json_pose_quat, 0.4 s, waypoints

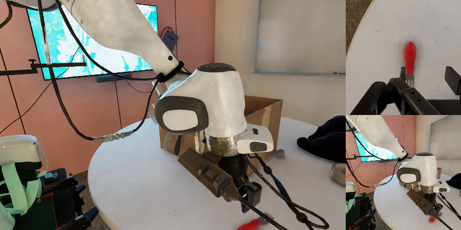R 565 -310 106, 21 0 -98, 8 100 1, 60. Camera 233 -560 460, 50 81 -29, 84 -54 -5
{"arm": {"position": [0.565, -0.310, 0.106], "rotation": [0.106, 0.042, 0.993, 0.002], "gripper": 0.060}}

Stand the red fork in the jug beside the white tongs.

{"arm": {"position": [0.569, -0.323, 0.094], "rotation": [0.113, 0.039, 0.993, -0.007]}}
